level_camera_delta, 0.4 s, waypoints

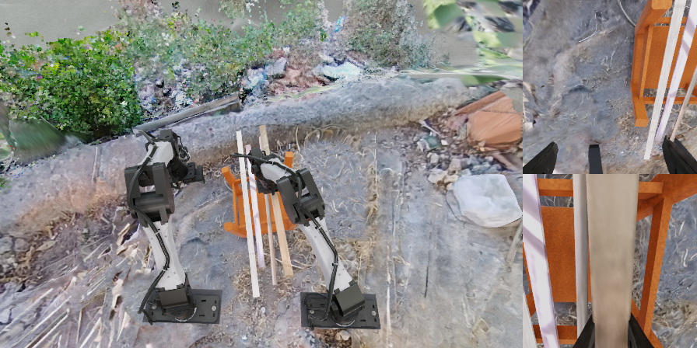R 22 1111 593, 17 97 18, 97 -20 14, 25. L -284 1001 562, 20 98 3, 97 -20 11, 91. Camera 1330, -2 86 52, 100 2 0

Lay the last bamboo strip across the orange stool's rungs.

R504551512505503499475 L500500500500500500501
